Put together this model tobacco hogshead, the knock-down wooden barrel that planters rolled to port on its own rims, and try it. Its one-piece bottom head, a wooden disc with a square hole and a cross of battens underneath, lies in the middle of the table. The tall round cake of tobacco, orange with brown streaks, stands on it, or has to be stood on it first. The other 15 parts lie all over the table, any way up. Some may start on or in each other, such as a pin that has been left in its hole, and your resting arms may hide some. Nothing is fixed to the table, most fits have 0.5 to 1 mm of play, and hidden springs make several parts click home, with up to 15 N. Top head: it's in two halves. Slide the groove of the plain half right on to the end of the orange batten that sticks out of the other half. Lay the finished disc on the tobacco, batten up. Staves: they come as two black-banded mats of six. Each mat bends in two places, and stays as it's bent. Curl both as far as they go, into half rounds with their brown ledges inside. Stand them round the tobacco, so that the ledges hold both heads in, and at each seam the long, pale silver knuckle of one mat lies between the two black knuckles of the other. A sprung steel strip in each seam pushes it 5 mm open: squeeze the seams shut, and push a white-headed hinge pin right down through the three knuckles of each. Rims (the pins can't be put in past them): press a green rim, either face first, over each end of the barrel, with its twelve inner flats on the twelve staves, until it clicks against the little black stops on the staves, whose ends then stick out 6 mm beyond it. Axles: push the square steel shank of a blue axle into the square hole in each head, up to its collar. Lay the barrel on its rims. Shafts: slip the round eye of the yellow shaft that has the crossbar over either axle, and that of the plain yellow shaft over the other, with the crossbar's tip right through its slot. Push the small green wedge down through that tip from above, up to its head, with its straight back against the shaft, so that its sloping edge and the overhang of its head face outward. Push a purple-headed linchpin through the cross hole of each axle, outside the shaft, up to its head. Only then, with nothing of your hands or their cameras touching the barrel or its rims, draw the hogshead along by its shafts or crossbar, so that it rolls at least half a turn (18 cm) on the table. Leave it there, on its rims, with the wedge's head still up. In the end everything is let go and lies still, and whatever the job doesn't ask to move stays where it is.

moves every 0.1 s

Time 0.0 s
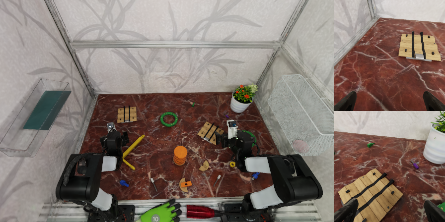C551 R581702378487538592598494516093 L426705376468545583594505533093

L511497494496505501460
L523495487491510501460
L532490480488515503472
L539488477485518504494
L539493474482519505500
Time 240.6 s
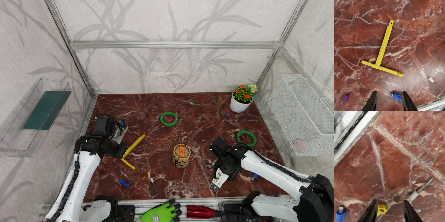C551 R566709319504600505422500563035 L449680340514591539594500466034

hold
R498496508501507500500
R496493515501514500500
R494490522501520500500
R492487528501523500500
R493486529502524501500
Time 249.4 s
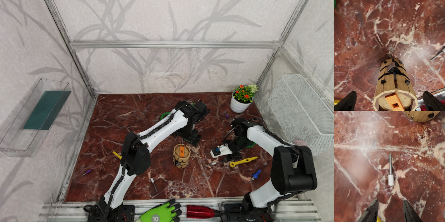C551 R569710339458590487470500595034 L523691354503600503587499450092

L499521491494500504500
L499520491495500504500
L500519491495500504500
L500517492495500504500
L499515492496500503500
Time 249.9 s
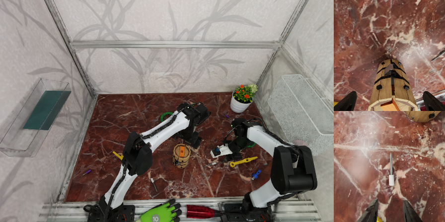C551 R569710339458590486470500595034 L524694353502600501587499450092

L497512493496499503500
L497510493497499503500
L497507493497499503500
L496507493497500503500
L496507494497500503500
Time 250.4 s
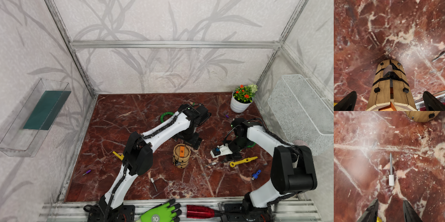C551 R569710339458590486470500595034 L524696353501600500587499450092

L496506495497500502500
L497503497
L498503498
hold
hold
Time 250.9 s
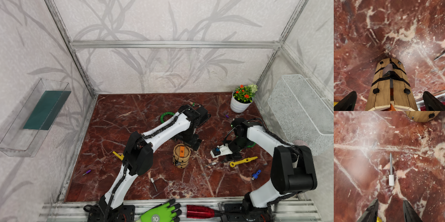C551 R569710339458590486470500595034 L523697352500600498587499450092

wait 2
L501512500500501501500
L502521499500502501500
L503524499
L504519497501503499500
L504513497503502498500
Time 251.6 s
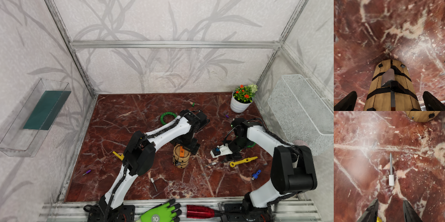C551 R569710339458590486470500595034 L522706349496600495586501450092

L502509496503502497500
L503499499504501496500
L505489500505501495500
L503484500506501495500
L501484499505501496500
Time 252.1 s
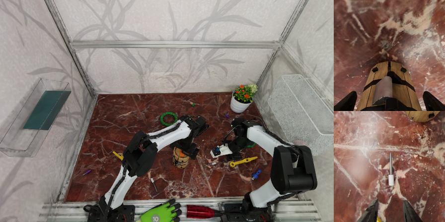C551 R569710339458590486470500595034 L521711346496600493586500449092

L499484497505501496500
L499485497505501496500
L498485497505501497500
L499485499504500497500
L501485502504500497500
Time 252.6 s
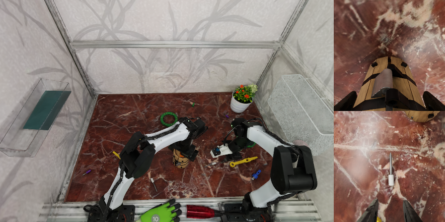C551 R569710339458590487470500595034 L520711345497600494586499448092

L501485502504500497500
L501485502504500497500
L501485502504500497494
L501486502504500498494
L502487502504500498488
L501491502503500499488
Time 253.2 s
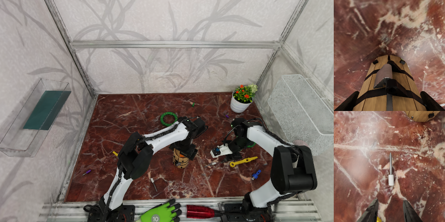C551 R569710339458590487470500595034 L520709345498600496586499449081

L501495502502500499488
L501496502501500499488
L500496502501500499488
L501496502501500499494
L501496502501500499494
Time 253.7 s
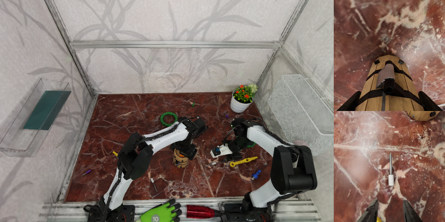C551 R569710339458590487470500595034 L520708345498600497586500448079

L501497502501500499494
L501497501500500499504
L501498501
hold
hold
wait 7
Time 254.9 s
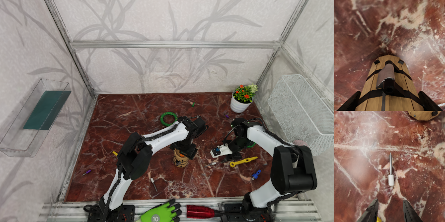C551 R569710339458590487470500595034 L521708345499600497586499448079

hold
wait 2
L498497501500495501500
L497494502500490501500
L497492501500485500500
L497493500500481501500
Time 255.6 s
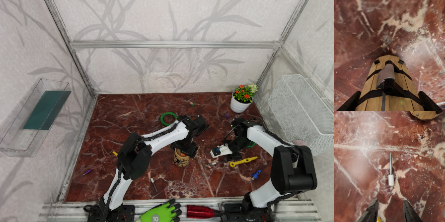C551 R569710339458590487470500595034 L521706345499600498589499455079

L495495500499478501500
L495496501499477500500
L495501501500477500500
L495505501500478500500
L495506500500483500500
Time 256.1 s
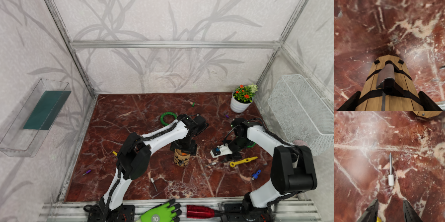C551 R569710339458590487470500595034 L520704345500600498598499478079

L495510499499488501500
L495513499499493501500
L496512499499495501500
L496511499499497501500
L496508500
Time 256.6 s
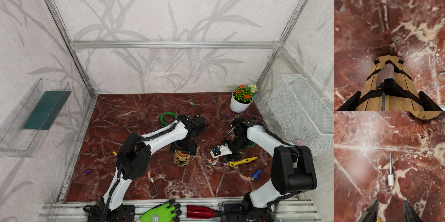C551 R569710339458590487470500595034 L520706345501600498599499484079

L496508499
L495508499
L495508499
L496506499
L498503500
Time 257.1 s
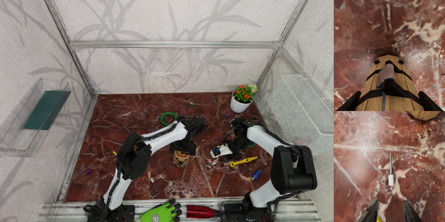C551 R569710339458590487470500595034 L519707345500600497599500486079

L499502500
hold
hold
hold
hold
R496509499
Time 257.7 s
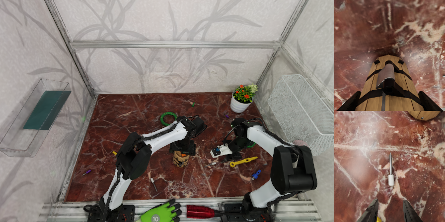C551 R569710339458590487470500595034 L519708345500600497599500486079

R492516499500499500500
R489521497
R489522494
R491517494
R492514496
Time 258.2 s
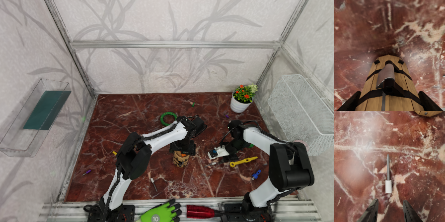C551 R566715340458590487469499595034 L519708345500600497599500486079

R493513495
R493513493
R493513492498499500500
R493513492
R493513492
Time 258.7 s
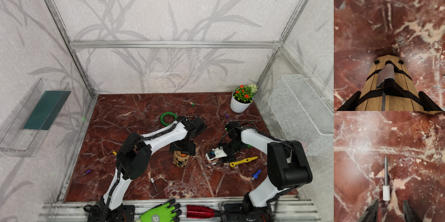C551 R565719340458590488469499595034 L519708345500600497599500486079

R494511492
R495508493
R496506493
R497505492
R497505491
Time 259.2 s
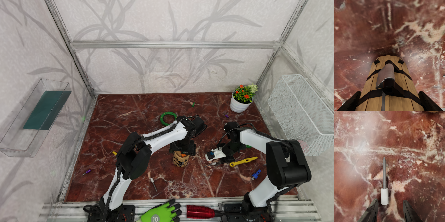C551 R564720340458590488469498595034 L519708345500600497599500486079

R497505491497500500495
R498504492498500501495
R498502496499500501490
R499500498499500501490
R499499500500500501490
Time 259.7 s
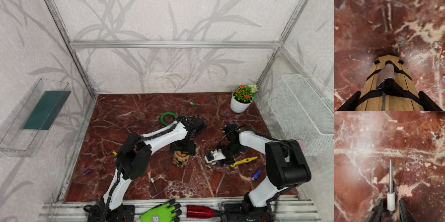C551 R564721338459590486469500595021 L519708345500600497599500486079

R499499501500500501490
R499499501500500501491
R499499500500500501493
R499499501500500501494
R499499501500500501495
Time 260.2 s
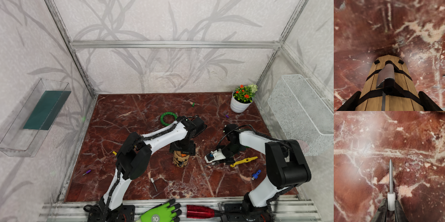C551 R564721338458590486469500595010 L519708345500600497599500486079

R499499501500500500495
R499499501500500500495
R500499501500500500505
hold
hold
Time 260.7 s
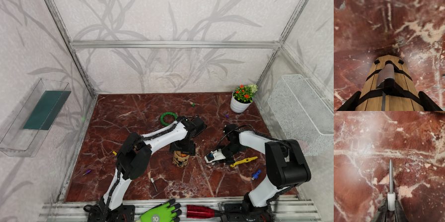C551 R564721338458590486469500595010 L519708345500600497599500486079

hold
hold
hold
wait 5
R499489498501498498500
R499477496501496496500
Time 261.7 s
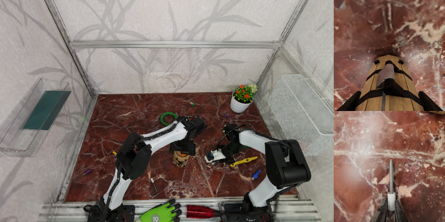C551 R563720338458590485468501595010 L519708345500600497599500486079

R497470491503492490500
R498467485505488485500
R499472477506486480500
R501479472506486477500
R503485470507487476500
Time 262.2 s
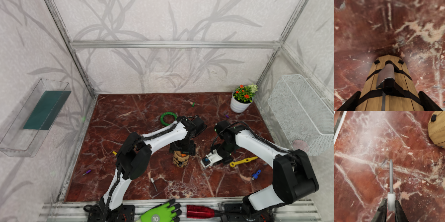C551 R557709331474595484450501587010 L519708345500600497599500486079

R503488471509488476500
R502488475511489477500
R500489477513489477500
R498487481515489478500
R494484486517490479500
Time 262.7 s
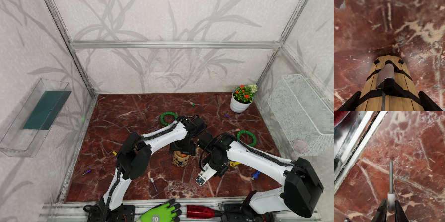C551 R552705317501600491432507573010 L519708345500600497599500486079

R491480492519490481500
R489479496520491482500
R488480500520491482500
R487481504521491482500
R485479506522490484500
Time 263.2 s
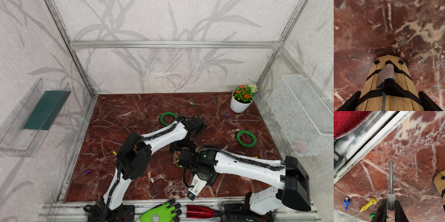C551 R542698311519598511421508560010 L519708345500600497599500486079

R484477508524489485500
R484476509525488486500
R483475511525487487500
R483474515526487488500
R481473519527487489500
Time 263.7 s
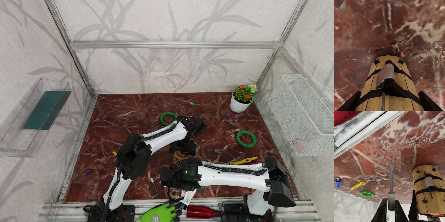C551 R531692310527589537412507547010 L519708345500600497599500486079

R481473525528486490500
R481473530528485491500
R484474537528484492500
R485475541528484492500
R489479534523487494500
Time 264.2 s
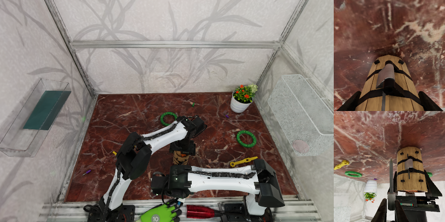C551 R524686318526575561406504534010 L519708345500600497599500486079

R487483533522487496500
R486485532521487497500
R487487532521488497500
R492489528519490497500
R494491524517492498500
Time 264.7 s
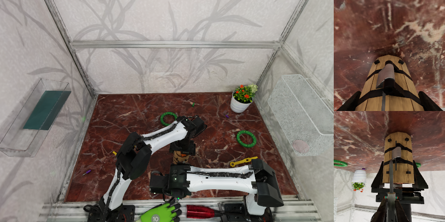C551 R520685324519565573403503523010 L519708345500600497599500486079

R496493520516493499500
R496493519515494500500
R497492519514495501500
R497490518514495502500
R498490518514496502500
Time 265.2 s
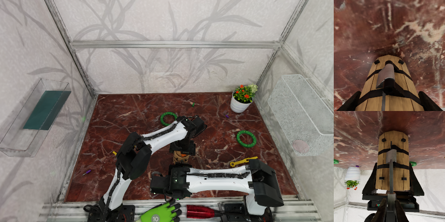C551 R518689327515560578401503517010 L519708345500600497599500486079

R499488516514497502500
R500485514512498502500
R501484512511499501500
R503483511510499501500
R504483511510500500500
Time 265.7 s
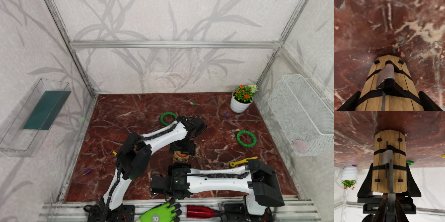C551 R517689328513558580401501515010 L519708345500600497599500486079

R504484511510500500500
R504485510509500500500
R503489507507500500500
R502492505505500500500
R501496503503500500500
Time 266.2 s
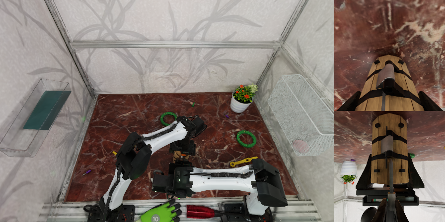C551 R518686331512552584401500514010 L519708345500600497599500486079

hold
hold
hold
hold
R500501497503501500500
R501501494506502500500
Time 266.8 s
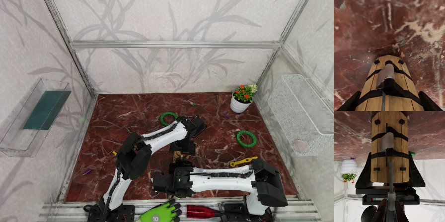C551 R518685332512550586401499515010 L519708345500600497599500486079

R501502494506502500500
R500504495504501499500
R500506496
R500508497500500497500
R500508496500500497500
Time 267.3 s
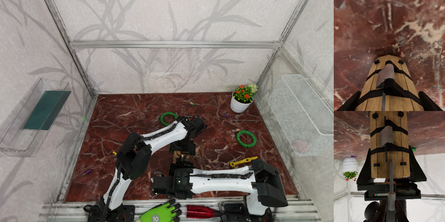C551 R518684331513547587401496517010 L519708345500600497599500486079

R499508496500500497500
R499507496500500497500
R499505498
hold
hold
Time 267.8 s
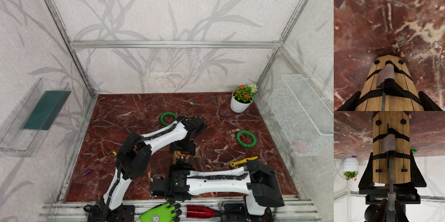C551 R518686330514547587401499517010 L519708345500600497599500486079

hold
R500499501
R500499502
R500499502
R500499502
R499499502
R499499502
R499499502
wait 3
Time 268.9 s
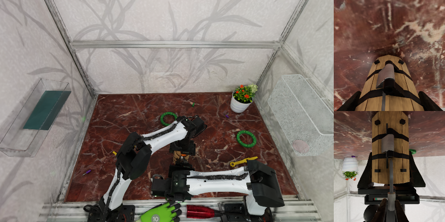C551 R518686330514547587401499516010 L519708345500600497599500486079

hold
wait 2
R501501501
R501504500
R501506500
R501508500
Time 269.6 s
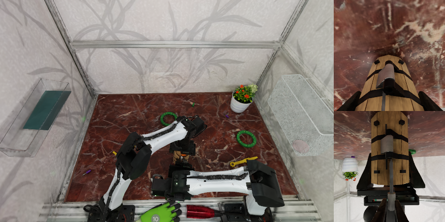C551 R518687331513547587401498516010 L519708345500600497599500486079

R501508500
R500509500
R500508500
R500506500
R500505500
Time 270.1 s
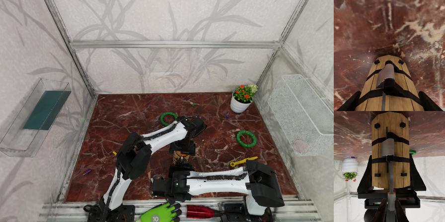C551 R518688331513546588401498516010 L519708345500600497599500486079

R500505500
R500505500
R500505500
R500505500
R500504500
R500504500
R499503500
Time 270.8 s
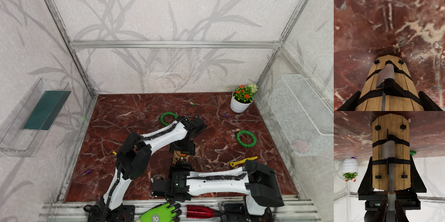C551 R518688331513546588401498516010 L519708345500600497599500486079

R499502500
hold
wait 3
R500505500
R500511500
R499516500
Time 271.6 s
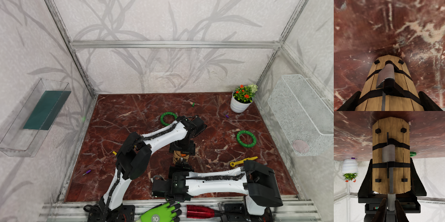C551 R518690331514546588401499516010 L519708345500600497599500486079

R499519500
R499520500
R499523499 L500500498
R499525498496501500500 L500500496
R500523497495501499500 L500500495
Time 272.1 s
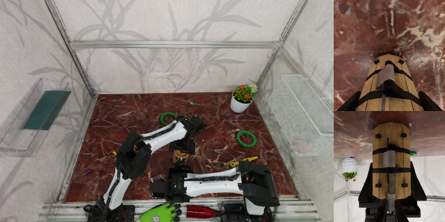C551 R518693332514542590401499516010 L518708347500600499599500487079

R500523496494501500500 L500500495
R500522496494501500500 L500500495
R500523496494501501500 L500500496
R501523496494501500500 L500500496
R501520496495501501500 L500500496
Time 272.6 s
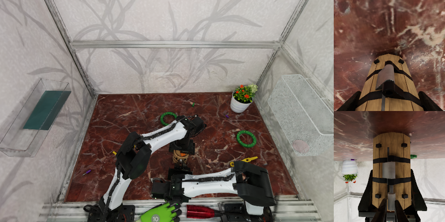C551 R518697332515543589401499517010 L518708346499600498599500487079

R500516497495500501500 L501500497
R500510498497500501500
R500507498497500501500
R500506498497500501500
R500506498
R501505498
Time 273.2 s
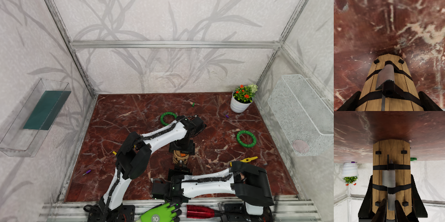C551 R518699331514544589401499517010 L518708346500600497599500487079

R501505498
R501505498
R501502499499500500500
R500500500
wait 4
R500500500500500500514
R500500500500500500511
R500499500500500500506
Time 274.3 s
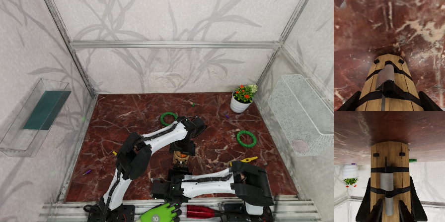C551 R518700331514546588401498517021 L519708345499600497599500486079

R500497500 L499500504
R500496501 L499500504
R500496501 L499500504
R498490487 L499500504
R496483474 L499500504
R495483475502499499500 L498500504
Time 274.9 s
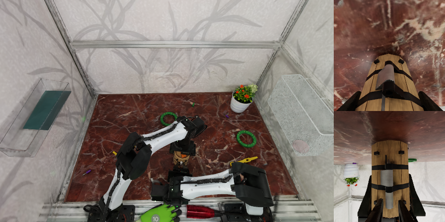C551 R517698328514546588401498517021 L519708344500600496599499486079

R498482474500503502500 L498500504
R506484478498508504500 L499500503
R509482478495514509500 L500500503
R512481476493517512500 L499500503
R516480476492519513500 L499500503
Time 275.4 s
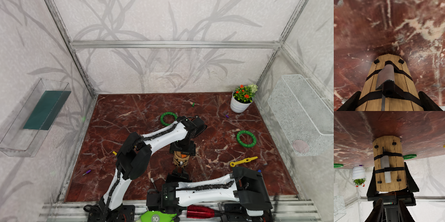C551 R516691321517551584405487527021 L519708344500600496599499486079

R519480476491521513500 L500500503
R521480477491521514500 L499500502
R522479477492521516500
R521479478492520519500
R520476479493519523500
